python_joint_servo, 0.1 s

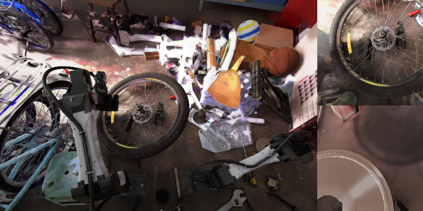R joints -73 151 71 29 -5 -4, 167 -695 21, 28 -57 -77, -91 -41 -3, 52. L joints 13 76 96 -78 12 18, 292 249 508, 57 -8 -82, -14 -99 0, 89. Camera -113 42 1089, 54 -2 -84, -5 -100 -1
right.servo_j([-1.270, 2.638, 1.244, 0.500, -0.089, -0.077])
right.gripper.move(0.052)
left.servo_j([0.223, 1.323, 1.678, -1.360, 0.213, 0.308])
left.gripper.move(0.089)

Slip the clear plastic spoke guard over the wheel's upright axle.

right.servo_j([-1.269, 2.502, 1.222, 0.475, -0.090, -0.073])
right.gripper.move(0.047)
left.gripper.move(0.090)
